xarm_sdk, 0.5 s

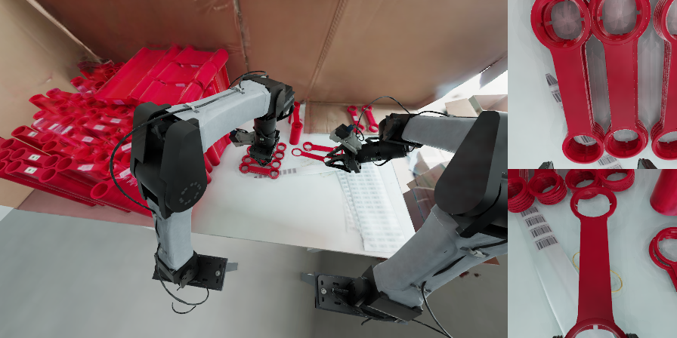R 382 -177 51, 13 77 -63, 95 -28 -13, 37. L 352 43 82, -2 2 -100, 98 -20 -2, 50. Camera 43 2 551, 48 13 -87, 13 -99 -8
right.set_servo_cartesian([381.7, -177.0, 51.5, -167.9, -50.0, 64.6])
right.set_gripper_position(340)
left.set_servo_cartesian([351.5, 42.8, 82.3, -178.6, -1.0, 78.3])
left.set_gripper_position(460)

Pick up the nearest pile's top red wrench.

right.set_servo_cartesian([460.1, -228.8, 53.2, -178.9, -53.4, 86.3])
right.set_gripper_position(0)
left.set_servo_cartesian([338.0, 83.9, 48.7, -179.3, -0.6, 82.6])
left.set_gripper_position(388)
